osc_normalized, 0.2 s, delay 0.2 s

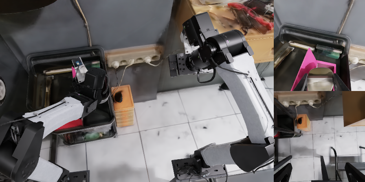R 279 -210 310, 46 1 -89, 3 -100 1, 95. L 395 165 161, 86 29 -41, 34 -94 5, 44. Camera -121 18 848, 52 -8 -85, -12 -99 2

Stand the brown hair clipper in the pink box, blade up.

[0.000, 0.000, 0.000, 0.000, 0.000, 0.000, -1.00, 0.053, 0.075, 0.012, -0.177, 0.076, 0.121, 0.18]
